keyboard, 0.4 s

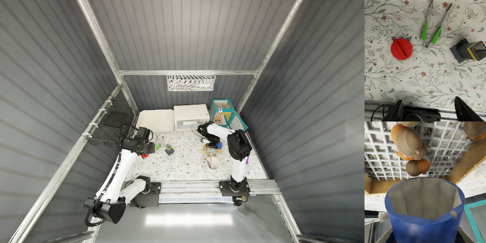R 281 794 402, 59 81 -5, 33 -18 93, 61. L -237 676 308, -5 94 33, 98 -1 17, 60. Camera 882, -1 77 63, 100 1 0

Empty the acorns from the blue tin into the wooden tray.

R> x10 L> x1
